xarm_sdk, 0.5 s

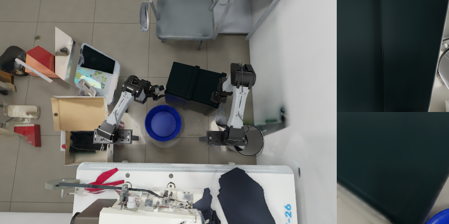R -354 -53 376, -26 79 -56, 95 32 1, 57. L -279 345 439, 2 7 -100, 25 97 7, 0. Camera 18 -6 1705, -16 0 -99, -2 100 0
right.set_servo_cartesian([-354.4, -52.8, 375.6, 179.4, -56.2, 109.1])
right.set_gripper_position(528)
left.set_servo_cartesian([-278.8, 345.3, 439.3, 175.8, 0.3, 165.4])
left.set_gripper_position(0)

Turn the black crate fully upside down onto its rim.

right.set_servo_cartesian([-357.5, -40.2, 364.8, 178.6, -55.6, 110.6])
right.set_gripper_position(537)
left.set_servo_cartesian([-269.3, 349.5, 426.4, 174.9, 1.6, 164.9])
